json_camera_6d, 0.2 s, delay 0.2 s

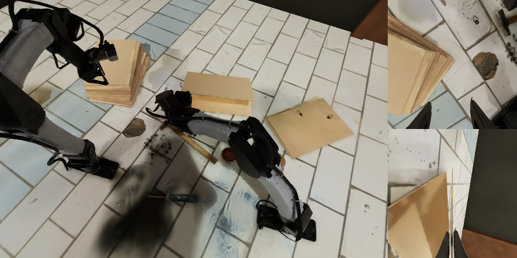R -28 -153 783, 20 -65 73, 7 -74 -67, 4. L -343 -194 682, 28 33 90, 43 79 -43, 46. Camera 721, 2 -47 -88
{"right": {"position": [-0.028, -0.153, 0.783], "rotation": [-0.977, -0.183, 0.104, 0.066, -0.735, -0.675], "gripper": 0.004}, "left": {"position": [-0.343, -0.194, 0.682], "rotation": [0.855, -0.511, -0.081, 0.434, 0.793, -0.427], "gripper": 0.046}}

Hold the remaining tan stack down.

{"right": {"position": [-0.023, -0.121, 0.818], "rotation": [-0.976, -0.160, 0.146, 0.061, -0.849, -0.525], "gripper": 0.000}, "left": {"position": [-0.343, -0.194, 0.682], "rotation": [0.855, -0.512, -0.081, 0.434, 0.793, -0.428], "gripper": 0.047}}
